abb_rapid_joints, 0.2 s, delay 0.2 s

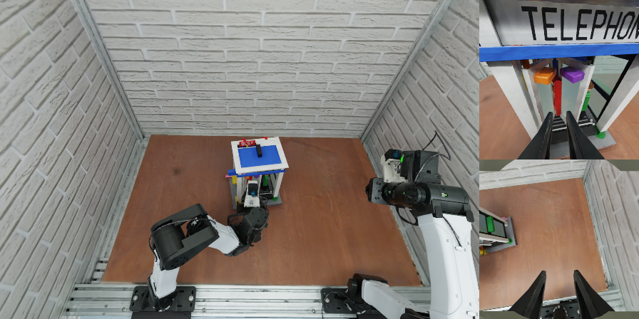R joints -8 61 78 -73 0 0, 247 -340 292, 56 -8 -83, -15 -99 0, 40. L joints -59 110 41 56 -58 -10, 336 24 143, 99 -1 -11, -1 -100 -1, 18. Camera -121 68 897, 62 0 -78, 1 -100 1
T_ROB_R: MoveAbsJ [-7.6,60.8,78.0,-72.6,0.4,0.1], vmax, fine, tool0;
T_ROB_R: g_MoveTo 39.6;
T_ROB_L: MoveAbsJ [-58.6,109.6,41.3,55.6,-57.5,-10.1], vmax, fine, tool0;
T_ROB_L: g_MoveTo 17.8;

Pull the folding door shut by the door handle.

T_ROB_R: g_MoveTo 40.0;
T_ROB_L: MoveAbsJ [-57.7,110.1,41.8,56.2,-56.7,-9.6], vmax, fine, tool0;
T_ROB_L: g_MoveTo 17.0;
